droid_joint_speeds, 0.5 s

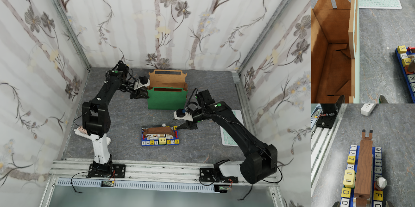R joints 25 80 66 -55 -50 -65, 212 -64 204, -12 79 -60, 99 16 2, 46. L joints -10 115 103 -65 59 76, 391 101 193, -4 -85 -52, -100 4 1, 36. Camera -122 33 974, 50 2 -86, 4 -100 0

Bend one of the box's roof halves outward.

[0.46, 0.17, 0.06, 0.28, 0.46, 0.48, 0.52, -0.08, -0.01, -0.09, 0.20, -0.02, -0.14, 0.62]
